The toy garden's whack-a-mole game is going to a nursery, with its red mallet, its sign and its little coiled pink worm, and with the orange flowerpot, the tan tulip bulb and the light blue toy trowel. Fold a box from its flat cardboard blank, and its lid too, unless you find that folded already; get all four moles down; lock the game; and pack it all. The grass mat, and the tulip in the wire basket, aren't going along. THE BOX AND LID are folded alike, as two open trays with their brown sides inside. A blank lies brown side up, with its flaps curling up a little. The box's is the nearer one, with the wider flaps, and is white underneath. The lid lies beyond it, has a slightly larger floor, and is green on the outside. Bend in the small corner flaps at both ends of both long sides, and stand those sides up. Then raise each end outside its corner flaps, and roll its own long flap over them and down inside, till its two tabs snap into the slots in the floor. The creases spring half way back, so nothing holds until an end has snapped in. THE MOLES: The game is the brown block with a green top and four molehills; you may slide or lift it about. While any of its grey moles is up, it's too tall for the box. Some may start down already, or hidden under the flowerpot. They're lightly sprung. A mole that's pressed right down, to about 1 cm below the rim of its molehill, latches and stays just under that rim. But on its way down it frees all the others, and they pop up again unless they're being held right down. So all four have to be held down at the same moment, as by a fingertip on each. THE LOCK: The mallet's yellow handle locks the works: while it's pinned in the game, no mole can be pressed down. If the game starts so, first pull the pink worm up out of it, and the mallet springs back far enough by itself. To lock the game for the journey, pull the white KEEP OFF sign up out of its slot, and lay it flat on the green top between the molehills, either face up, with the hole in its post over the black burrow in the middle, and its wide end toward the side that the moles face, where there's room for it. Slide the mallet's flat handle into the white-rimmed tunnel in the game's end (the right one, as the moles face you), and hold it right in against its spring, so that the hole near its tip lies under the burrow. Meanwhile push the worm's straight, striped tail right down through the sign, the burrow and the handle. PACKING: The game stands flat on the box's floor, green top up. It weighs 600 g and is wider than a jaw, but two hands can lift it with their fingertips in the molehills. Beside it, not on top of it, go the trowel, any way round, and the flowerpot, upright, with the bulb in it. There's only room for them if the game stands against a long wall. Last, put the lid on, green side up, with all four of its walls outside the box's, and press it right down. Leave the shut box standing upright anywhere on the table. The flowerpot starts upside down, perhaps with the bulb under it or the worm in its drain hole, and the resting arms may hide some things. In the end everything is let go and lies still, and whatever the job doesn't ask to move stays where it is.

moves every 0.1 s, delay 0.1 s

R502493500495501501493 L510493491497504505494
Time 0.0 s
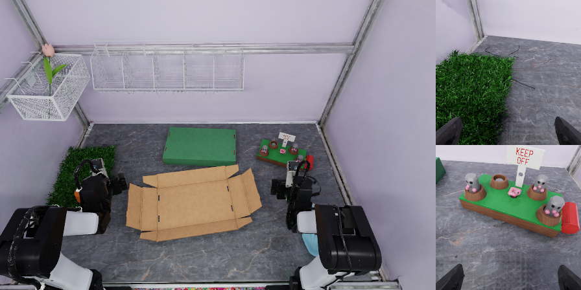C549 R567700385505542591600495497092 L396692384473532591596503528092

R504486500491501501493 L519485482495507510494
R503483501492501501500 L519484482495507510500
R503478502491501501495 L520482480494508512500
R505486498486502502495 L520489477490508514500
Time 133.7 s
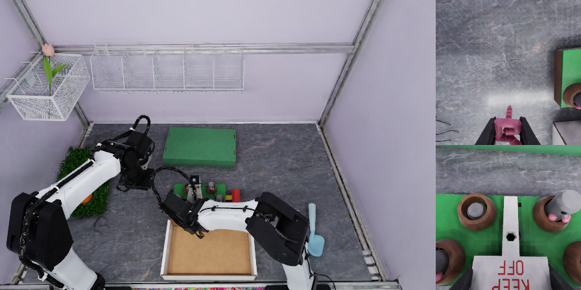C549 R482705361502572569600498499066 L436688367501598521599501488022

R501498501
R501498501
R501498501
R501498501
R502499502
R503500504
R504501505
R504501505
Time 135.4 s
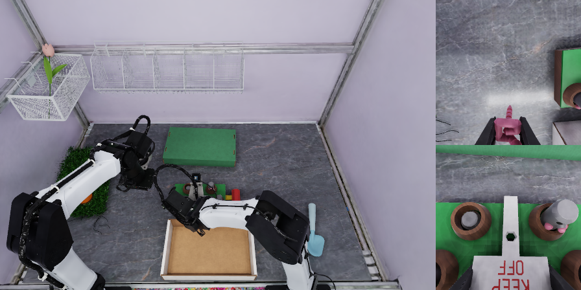C549 R483705363503571570600498498070 L436688367501598521599501488022

R501501498499499499506
R500501497
R500501497
R500501498
R500488495491499500500
R500475492483500500500
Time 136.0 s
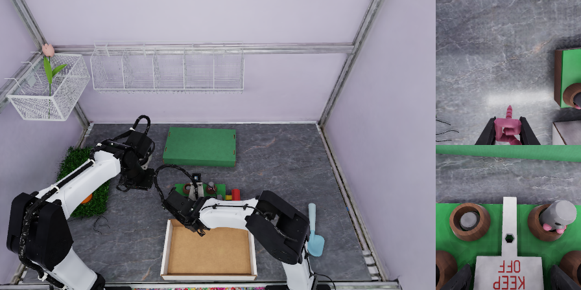C549 R484705363503571570600498498077 L436688367501598521599501488022

R500463489477500501500
R500453488475501502500
R519463484475504502500
R537474481475507501500
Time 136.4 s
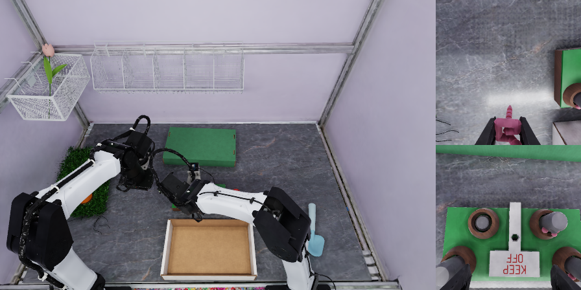C549 R481694364501583555600500498077 L436688367501598521599501488022

R536488481480506500500
R537484484482508501495
R534478486484508504495
R524476488488507505495
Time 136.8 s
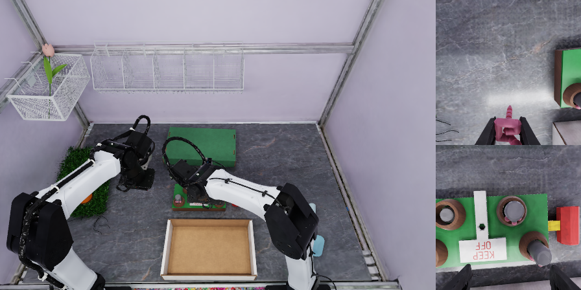C549 R494694360509593537599494491073 L436688367501598521599501488022

R528471491488508506495
R531470491487509506500
R524474490489507506500
R526479492490509506500 L515499502
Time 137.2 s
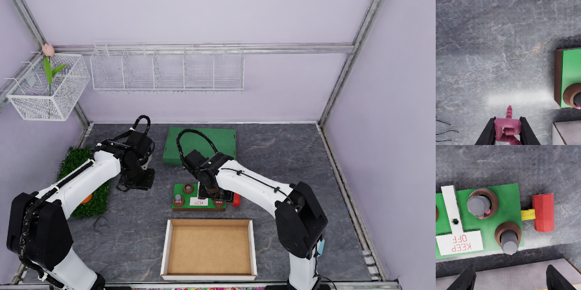C549 R504690360510597524598495481069 L436688367501598521599501488022

R525484493491511507500 L530499503500499501490
R525487494491512507500 L538499505
R529488496491514507495 L542501506499497502490
R531489495490515507495 L538504506498494503490
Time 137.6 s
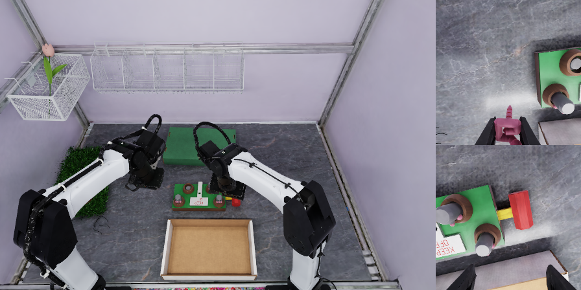C549 R513689361508599515596497471067 L448687368504597522599500485022

R529491493490515507495 L534504505498493504490
R529491491489515507495 L535503504499494504490
R530492491489515507495 L535503504499494504490
R528492491489515507500 L533503504499494504490
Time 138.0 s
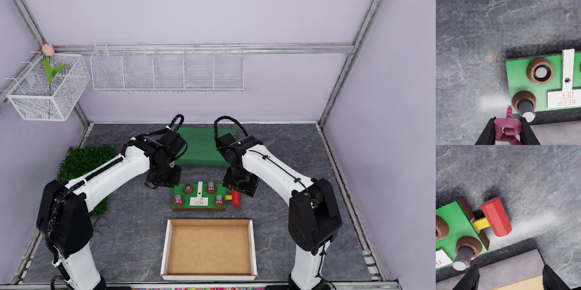C549 R523690362505600505590497456060 L461686369502597522599501487022

R518491490492510506500 L531508503499494504490
R506490489495505504500 L527512500498495504490
R499490489497502503500 L523514499498496504490
R496490489498501503500 L520514499499496504490
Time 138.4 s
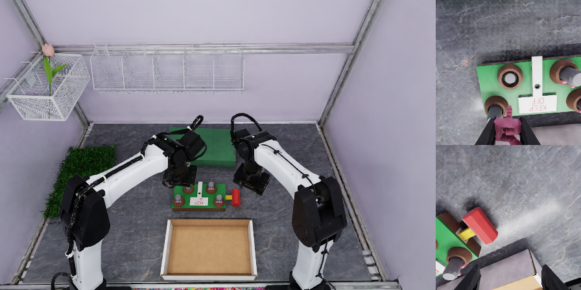C549 R528690362503600499586498448059 L473688369501598522599501489022

R497490491499501503500 L516512500499496504490
R497490491 L509509501499497504490
R497490491 L507509502500497504490
R498490491 L505509502500497504490
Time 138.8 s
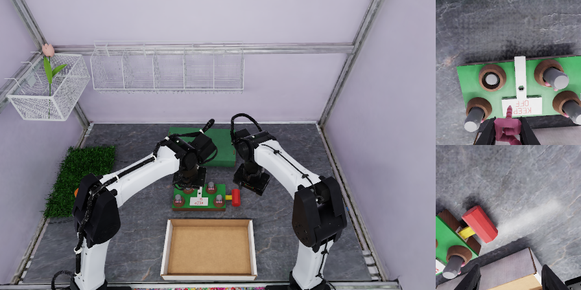C549 R528690362502600499586498448059 L478689369501598522600501490022

R498490492 L507510501499498504490
R497490492 L508510501499498504490
R497489492 L507510501499499504490
R497489492 L506510501499498504490
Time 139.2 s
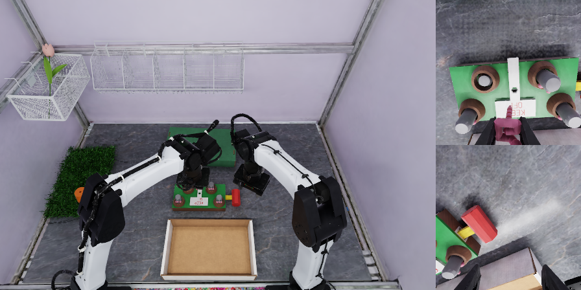C549 R528690362502600499586498448059 L481690369500598522600501491022

R497489492 L505509501499499504490
R497489492 L502509501500498503490
R497489492 L500508501500499504490
R498490493 L498508501500499504490
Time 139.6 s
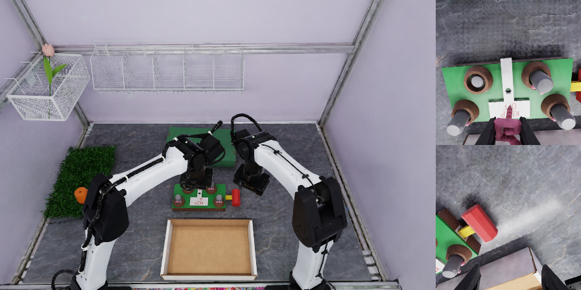C549 R528689361501600499586498448059 L483690369500598521600501491022

R499493495 L498508501500499504490
R500497498 L498508501499499503490
R500499499 L498508501499499503490
L498508501499499503490
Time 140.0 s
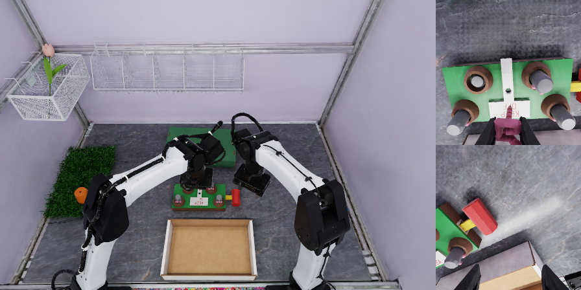C549 R527688360500600499585499448059 L483690369500598522600502491022

L498508501499499503490
L498508501499499503490
L498507501500499503490
L498505501
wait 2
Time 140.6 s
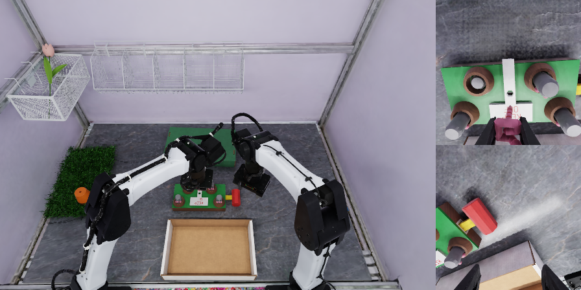C549 R527688360500600498585499448059 L483692369498598521600504492022

hold
hold
L501505500
L501509501
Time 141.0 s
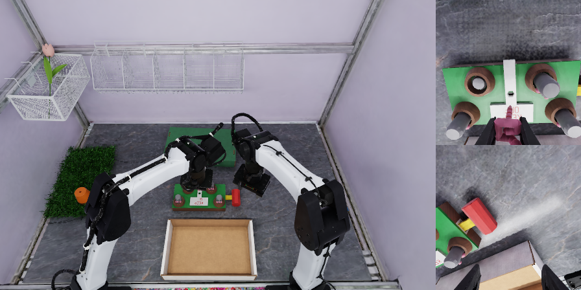C549 R527688360500600498585499448059 L482692369498598521600504492022

L501513501
L500517502
L500518501
L500516501
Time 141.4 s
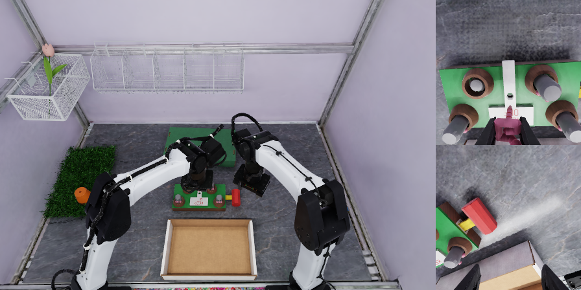C549 R527688360500600498585499448059 L483695369497598522600504492022

L500514501
L500513501
L500511500
L500510498
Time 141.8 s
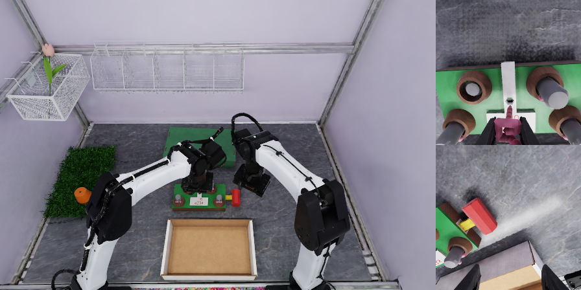C549 R527688360500600498585499448059 L483697369498598522600504492022

L500509497
L500508496
L500510495
L500511496
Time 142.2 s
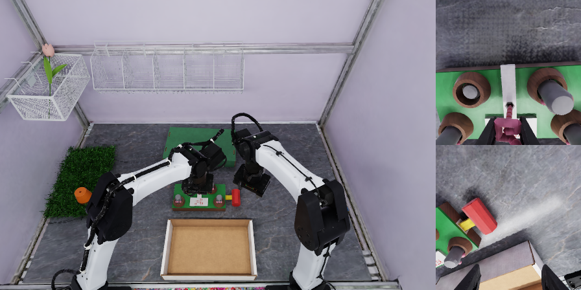C549 R527688360500600498585499448059 L483699369497598522600505492022

L501509498
L501509499
L501510500
L500510499
